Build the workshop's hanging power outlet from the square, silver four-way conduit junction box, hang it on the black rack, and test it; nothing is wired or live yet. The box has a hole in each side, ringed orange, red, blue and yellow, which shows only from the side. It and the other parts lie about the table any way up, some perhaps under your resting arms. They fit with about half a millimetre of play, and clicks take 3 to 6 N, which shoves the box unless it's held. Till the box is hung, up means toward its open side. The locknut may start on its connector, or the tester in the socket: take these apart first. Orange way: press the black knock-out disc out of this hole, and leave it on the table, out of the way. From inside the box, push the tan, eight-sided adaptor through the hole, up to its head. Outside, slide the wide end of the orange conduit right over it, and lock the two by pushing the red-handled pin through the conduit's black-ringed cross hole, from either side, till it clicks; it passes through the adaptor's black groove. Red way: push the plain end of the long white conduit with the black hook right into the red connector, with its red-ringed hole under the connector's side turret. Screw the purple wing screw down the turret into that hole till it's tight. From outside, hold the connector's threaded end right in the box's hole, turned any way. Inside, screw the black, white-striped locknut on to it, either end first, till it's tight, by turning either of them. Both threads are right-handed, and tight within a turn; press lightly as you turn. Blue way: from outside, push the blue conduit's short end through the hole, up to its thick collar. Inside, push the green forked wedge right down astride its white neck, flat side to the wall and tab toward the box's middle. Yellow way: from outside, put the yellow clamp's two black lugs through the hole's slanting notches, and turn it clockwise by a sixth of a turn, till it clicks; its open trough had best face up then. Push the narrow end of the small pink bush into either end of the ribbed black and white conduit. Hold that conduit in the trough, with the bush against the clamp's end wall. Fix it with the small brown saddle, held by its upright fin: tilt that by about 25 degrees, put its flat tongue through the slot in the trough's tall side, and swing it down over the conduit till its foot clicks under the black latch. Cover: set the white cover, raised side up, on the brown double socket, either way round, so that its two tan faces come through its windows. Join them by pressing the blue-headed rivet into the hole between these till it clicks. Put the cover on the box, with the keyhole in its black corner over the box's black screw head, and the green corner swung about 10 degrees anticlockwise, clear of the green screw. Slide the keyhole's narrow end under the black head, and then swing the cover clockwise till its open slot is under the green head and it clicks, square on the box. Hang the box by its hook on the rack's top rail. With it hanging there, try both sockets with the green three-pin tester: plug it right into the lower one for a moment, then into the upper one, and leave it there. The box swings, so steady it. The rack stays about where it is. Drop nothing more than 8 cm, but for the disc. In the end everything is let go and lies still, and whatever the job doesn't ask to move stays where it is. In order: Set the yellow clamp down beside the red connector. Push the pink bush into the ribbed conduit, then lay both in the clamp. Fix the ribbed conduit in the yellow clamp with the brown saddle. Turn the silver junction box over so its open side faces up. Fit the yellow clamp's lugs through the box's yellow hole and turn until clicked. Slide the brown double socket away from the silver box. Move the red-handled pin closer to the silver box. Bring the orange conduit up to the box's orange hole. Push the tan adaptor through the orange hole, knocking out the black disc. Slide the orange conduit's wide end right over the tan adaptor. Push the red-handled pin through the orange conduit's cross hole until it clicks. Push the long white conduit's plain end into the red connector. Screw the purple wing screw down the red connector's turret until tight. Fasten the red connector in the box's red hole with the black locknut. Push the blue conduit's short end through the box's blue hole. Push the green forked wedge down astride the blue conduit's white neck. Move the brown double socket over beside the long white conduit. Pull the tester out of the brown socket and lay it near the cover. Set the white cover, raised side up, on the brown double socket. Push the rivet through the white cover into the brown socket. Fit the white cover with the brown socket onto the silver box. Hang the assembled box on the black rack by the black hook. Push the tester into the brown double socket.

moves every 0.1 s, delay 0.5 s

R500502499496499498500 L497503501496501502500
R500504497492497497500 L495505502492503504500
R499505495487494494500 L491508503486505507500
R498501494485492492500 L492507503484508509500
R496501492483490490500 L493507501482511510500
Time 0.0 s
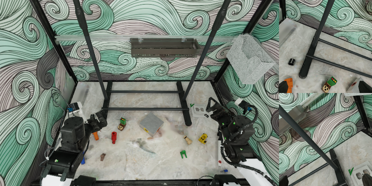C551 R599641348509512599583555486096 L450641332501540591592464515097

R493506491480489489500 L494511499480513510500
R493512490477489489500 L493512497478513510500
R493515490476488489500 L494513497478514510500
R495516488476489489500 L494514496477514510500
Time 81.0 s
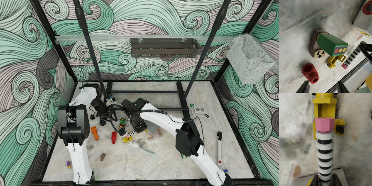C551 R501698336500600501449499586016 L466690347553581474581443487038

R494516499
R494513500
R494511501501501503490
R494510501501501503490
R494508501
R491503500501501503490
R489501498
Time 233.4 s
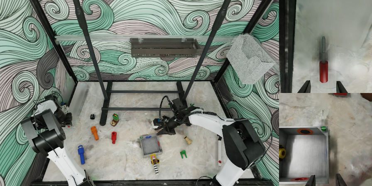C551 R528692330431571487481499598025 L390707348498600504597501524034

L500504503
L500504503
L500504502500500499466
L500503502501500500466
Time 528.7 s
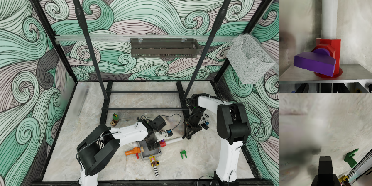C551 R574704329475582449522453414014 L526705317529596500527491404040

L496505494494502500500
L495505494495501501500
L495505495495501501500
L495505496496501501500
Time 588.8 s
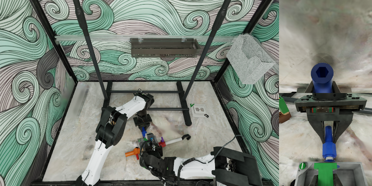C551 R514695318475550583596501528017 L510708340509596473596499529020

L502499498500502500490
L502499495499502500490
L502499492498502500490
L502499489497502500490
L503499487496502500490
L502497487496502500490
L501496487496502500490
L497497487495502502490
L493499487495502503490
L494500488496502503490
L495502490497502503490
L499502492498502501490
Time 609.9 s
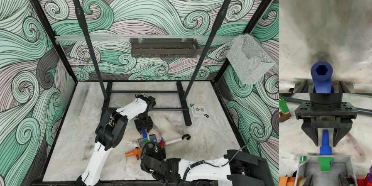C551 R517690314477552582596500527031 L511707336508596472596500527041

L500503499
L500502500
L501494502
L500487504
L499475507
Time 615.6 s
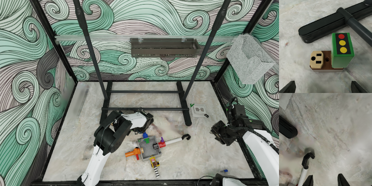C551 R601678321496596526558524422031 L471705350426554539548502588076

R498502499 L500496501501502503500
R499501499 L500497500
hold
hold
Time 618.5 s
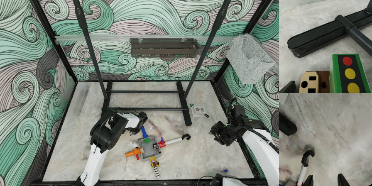C551 R600679320492597524558524422031 L462709356425549545550498587066

hold
hold
hold
hold
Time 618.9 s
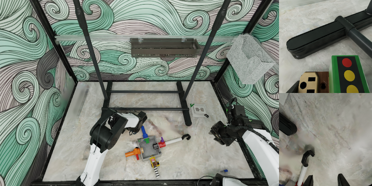C551 R600679320492597524558524422031 L462709356425549545550497587058

hold
L500489499
L500476499
L505469499500504500490
L511465499500508499490
L516470499500514500490
L522480499499519501490
L527486501500524501490
L531487506501526500490
L534485509502527498490
L538484512503528497490
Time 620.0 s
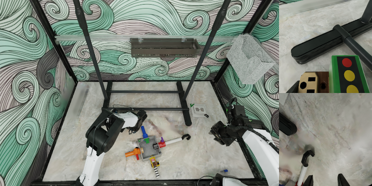C551 R600679320492597524558524422031 L462702356427549547553497585058

L540484512504528496490
L541485512504529496490
L542485512504529495490
L543483512504530495490
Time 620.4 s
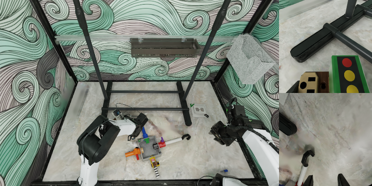C551 R600679320492597524558524422031 L467699353437549560570502572058

L544482512505530495490
L545481511505531494490
R496501502503496500500 L545480511505531494490
R492502504506492500500 L545480510505531494490
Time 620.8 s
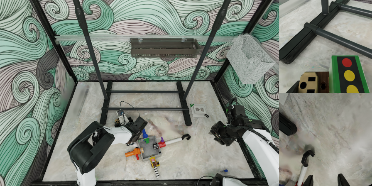C551 R600679320492597524558524422031 L473698353454550573586504552058

R487504507511486500500 L545479510506531493490
R483503511516482499500 L545479509506531493490
R480500515519478499500 L545478508506531493490
R479499518521477500500 L544477508507531492490
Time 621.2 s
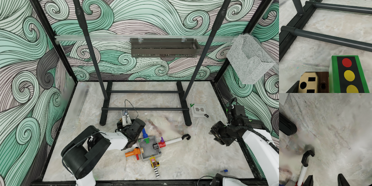C551 R600679320492597524558524422031 L481698353474552582596505528058

R479499520522477500500 L543476508507531492490
R479499520522477500500 L543476507507532492490
R478497521523476500500 L545475506508533492490
R478495521524476500500 L545475505508533492490
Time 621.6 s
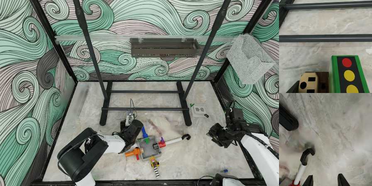C551 R597682320489595529566529430031 L490698353497554584600505501058

R477495521524476500505 L545477503508533492490
R476494521524476500505 L545479503507533493490
R476494521525475500500 L545480503507533493490
R476493521525475500500 L546480504507533493490
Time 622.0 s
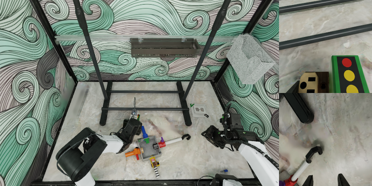C551 R591684322481590540577539450031 L497698353519555581597503475058

R475492520526475500500 L547479504507534492490
R475491520526475500500 L546480503507534492490
R474492519526475500500 L545483501506534493490
R474493519525475501500 L543485498506534494490
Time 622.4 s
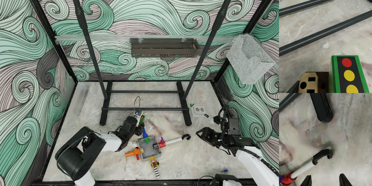C551 R587686325472583548584546470035 L503698352538555574589502454058

R474492519526475501500 L542487497505534494490
R474491518526475501500 L540488496505534494490
R474489517527475501500 L539489495504534494490
R473489516527474501500 L537490493504534494490
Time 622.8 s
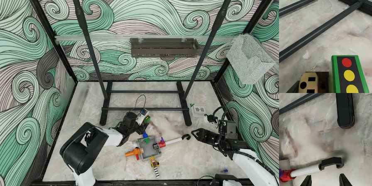C551 R580689328459573555587550499035 L513698353559554560571500429058

R474489515528474501505 L537491492503534494490
R473489514528474501505 L535493491503534494490
R473489513528475501500 L535495489502535494490
R473489512528475501500 L534497487501535493490
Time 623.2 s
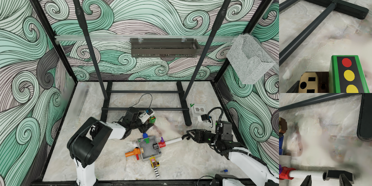C551 R575691332446563556584549525035 L522698353573554542549500413058

R474489511528475501500 L533498486501535493490
R474489511528475501500 L532499484500535493490
R475487512528475502500 L526507484499530494490
R476484514528476502500 L521512483499525493490
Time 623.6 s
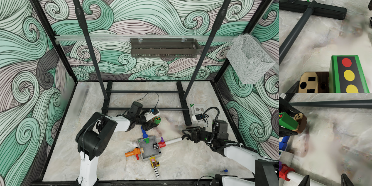C551 R569693335434553553575544549039 L531700353581554520524501403058

R481483511524480502500 L515512480498519493490
R480486509523480502500 L513510482497514493490
R480489506522480502500 L513504488499510492490
R482492505518483502500 L512502492499508492490
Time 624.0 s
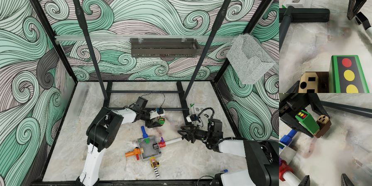C551 R563696337423544546562535570039 L539702354584555499497502400058

R484492503517484502500 L512501492499507493490
R485491503516486503500 L511501492499506494490
R485492503515486503500 L510501493499506494490
R486494501513487502500 L510501493498505494490
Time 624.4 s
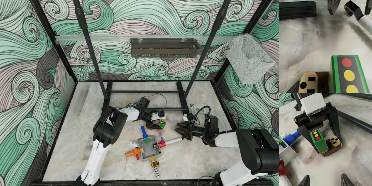C551 R558695340415536538548522585039 L540708351582555487484500401058

R487493501512487502500 L510501493498505494490
R487494501512487502500 L509501494499504496490
R488497499509489502500 L506501495499503497490
R490498496505491502500 L504500496
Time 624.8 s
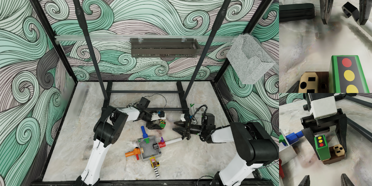C551 R555696342411532532537512592039 L541709351583554486483501402058

R493497495503493502500 L501501498
R494496496503495502500
R495496497502496503500
R495496496502496503500
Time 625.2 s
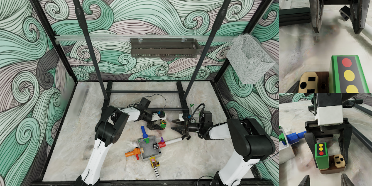C551 R552695344408529527528503596039 L543709350585550483479501402058

R495497497502497502500
R497497499502498501500
R498498500
hold
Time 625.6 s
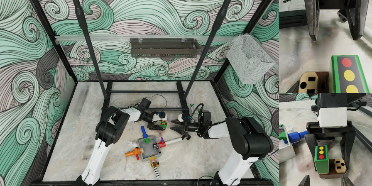C551 R551695344407528524525500597039 L543709350585549482478501402058

hold
hold
hold
hold
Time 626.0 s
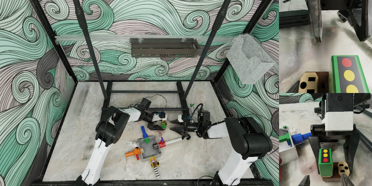C551 R550695343406526521522500598039 L544709350585549481478501402058

R493502502501499500500
R487504503
R484505504502499500500
R487503506
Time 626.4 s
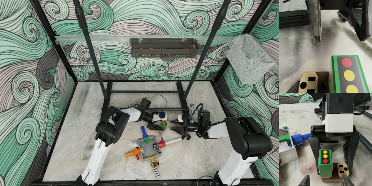C551 R550694343406526522522499598039 L544709350585549481478501402058

R492502509502503500500
R494502510501504499500
R494503509500504499500
R493503508500503499500
R493503508500503499500
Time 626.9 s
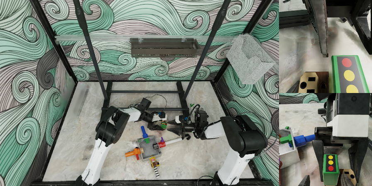C551 R546696342405524518518498598039 L544709350585549481478501402058

R496502508500504499500
R499501508500504499500
R501501507500504498500
R502502506499504498500
